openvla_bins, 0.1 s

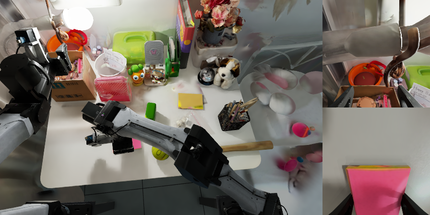R -133 124 717, -1 41 91, -17 -90 41, 71. L -332 -183 593, -7 -83 56, 100 -7 2, 66. Camera 721, 2 -41 -91

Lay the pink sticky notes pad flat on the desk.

129 128 127 127 129 128 174 128 128 128 128 128 128 176
